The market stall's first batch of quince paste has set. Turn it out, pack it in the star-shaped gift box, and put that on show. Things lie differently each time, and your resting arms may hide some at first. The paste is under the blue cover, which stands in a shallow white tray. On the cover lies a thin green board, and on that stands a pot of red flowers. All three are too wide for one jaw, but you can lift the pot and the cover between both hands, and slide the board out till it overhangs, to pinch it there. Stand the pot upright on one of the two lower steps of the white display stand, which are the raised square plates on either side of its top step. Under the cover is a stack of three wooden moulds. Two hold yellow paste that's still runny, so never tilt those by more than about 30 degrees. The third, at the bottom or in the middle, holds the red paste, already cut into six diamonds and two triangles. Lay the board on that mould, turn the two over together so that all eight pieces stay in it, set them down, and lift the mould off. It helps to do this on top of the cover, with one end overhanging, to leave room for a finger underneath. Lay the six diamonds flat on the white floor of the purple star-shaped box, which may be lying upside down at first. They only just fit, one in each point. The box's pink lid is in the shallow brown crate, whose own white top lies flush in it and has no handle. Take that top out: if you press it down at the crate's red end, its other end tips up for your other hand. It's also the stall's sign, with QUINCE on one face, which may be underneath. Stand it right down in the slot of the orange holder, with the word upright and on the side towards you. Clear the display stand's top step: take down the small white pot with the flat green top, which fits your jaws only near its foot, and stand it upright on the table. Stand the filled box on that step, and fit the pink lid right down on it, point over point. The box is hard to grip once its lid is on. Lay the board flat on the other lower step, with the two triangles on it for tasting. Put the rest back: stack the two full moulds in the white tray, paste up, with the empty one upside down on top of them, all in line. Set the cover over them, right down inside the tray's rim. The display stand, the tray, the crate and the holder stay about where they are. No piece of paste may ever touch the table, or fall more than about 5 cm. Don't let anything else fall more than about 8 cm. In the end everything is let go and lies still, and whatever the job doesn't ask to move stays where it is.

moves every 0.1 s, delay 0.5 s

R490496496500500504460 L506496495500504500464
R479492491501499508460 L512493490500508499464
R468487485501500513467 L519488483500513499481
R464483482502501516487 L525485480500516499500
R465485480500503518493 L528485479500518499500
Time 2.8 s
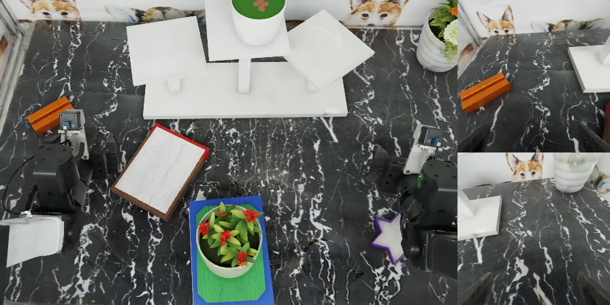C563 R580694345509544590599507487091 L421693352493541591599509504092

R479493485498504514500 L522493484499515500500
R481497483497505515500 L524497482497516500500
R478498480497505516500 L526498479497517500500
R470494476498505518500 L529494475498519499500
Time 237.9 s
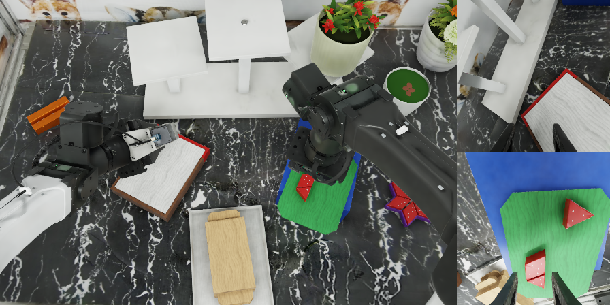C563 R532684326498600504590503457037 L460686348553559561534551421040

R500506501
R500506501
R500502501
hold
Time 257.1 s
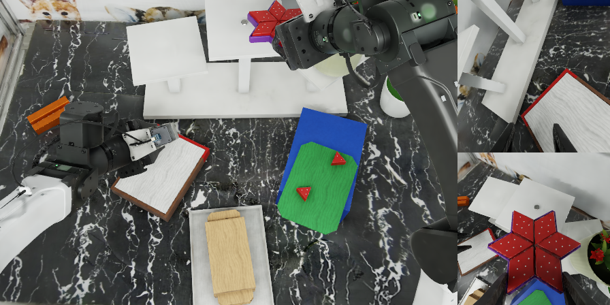C563 R517633363464574556585501553058 L460686348553559561534551421040

R484512536509505504490
R487512530507504503490
R489516526506503503490
R490513522506503503490
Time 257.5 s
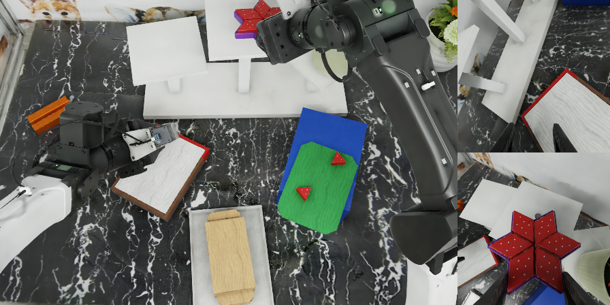C563 R512638370465574558586501551058 L460686348553559561534551421040

R491511521507503503490
R491504519508503503490
R493504517507502503490
R495504514507501503490
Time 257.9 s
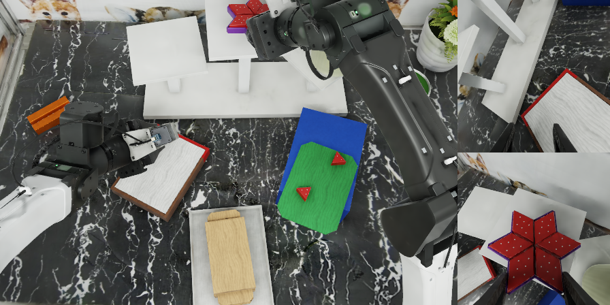C563 R509644376466571561588500548058 L460686348553559561534551421040

R496504512506501502490
R497502510506501502490
R499499506505501502490
R500502504504501501490
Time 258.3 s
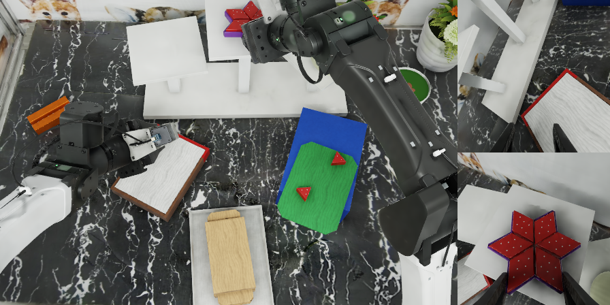C563 R507649379467571562588501547058 L460686348553559561534551421040

R502502501
R503502499
R502502499
R502502499
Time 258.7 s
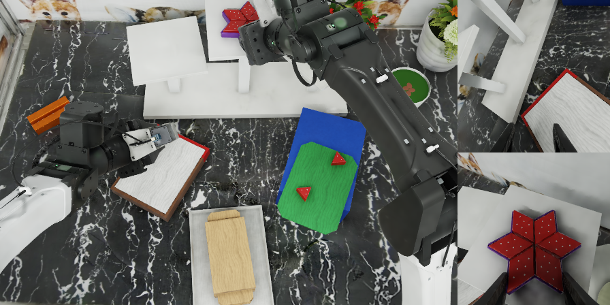C563 R506653382466569564589500546058 L460686348553559561534551421040

R503502499
R502502499
R503502499
R503502499
